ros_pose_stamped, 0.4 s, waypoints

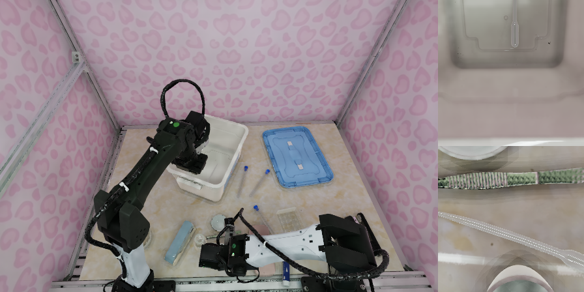R 104 22 40, 33 5 -94, 11 -99 -2, 74. L 335 140 213, 16 -7 -99, -42 -91 0, 26. Camera -112 52 885, 63 0 -77, -2 -100 -2
right_pose: {position: {x: 0.1037, y: 0.0221, z: 0.0399}, orientation: {x: -0.984, y: -0.051, z: -0.170, w: 0.017}}
right_gripper: {position: 0.0745}
left_pose: {position: {x: 0.3347, y: 0.1401, z: 0.2126}, orientation: {x: 0.973, y: -0.213, z: 0.084, w: 0.017}}
left_gripper: {position: 0.0257}

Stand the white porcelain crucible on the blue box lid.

right_pose: {position: {x: 0.1064, y: 0.0169, z: 0.0336}, orientation: {x: -0.983, y: -0.052, z: -0.174, w: 0.012}}
right_gripper: {position: 0.0740}
left_pose: {position: {x: 0.3330, y: 0.1396, z: 0.2207}, orientation: {x: 0.972, y: -0.213, z: 0.097, w: 0.024}}
left_gripper: {position: 0.0251}
